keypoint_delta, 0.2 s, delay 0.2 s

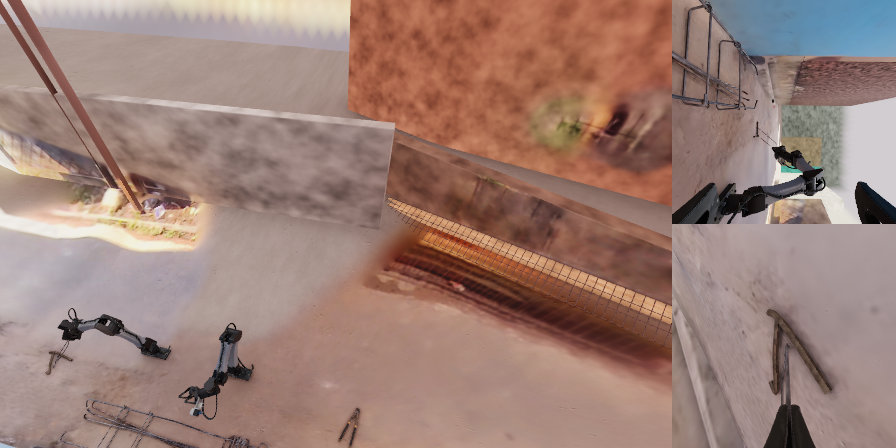R -1837 2125 983, -70 71 -5, 68 68 27, 4. L -882 2032 582, -96 2 -27, -1 -100 -2, 92. Camera 2292, 0 71 70, 100 0 0

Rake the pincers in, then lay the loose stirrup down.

R465497502480471510469469506 L500500500500496500500505500
